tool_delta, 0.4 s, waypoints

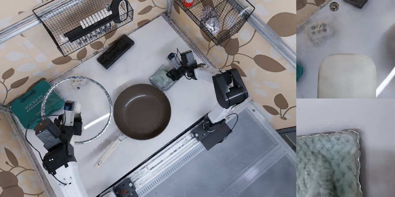R 140 1019 477, -48 81 33, 71 14 70, 65. L -313 771 161, -2 66 75, 98 18 -12, 38. Camera 1041, 0 96 29, 100 0 0

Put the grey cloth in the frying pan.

R500500500500500500460 L506496500502502502462
